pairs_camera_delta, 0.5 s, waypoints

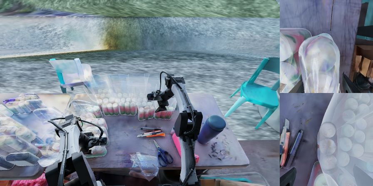R 95 78 868, -57 54 62, -23 -83 51, 92. L -266 302 725, 16 64 76, 6 76 -65, 53. Camera 844, 2 -68 -73

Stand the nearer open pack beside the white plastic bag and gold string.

R: position x=-22 y=+25 z=+19 rotation rx=-1.7 ry=-1.0 rz=-2.0 | L: position x=-5 y=-50 z=-52 rotation rx=+3.4 ry=-0.9 rz=-0.5 grip=+2
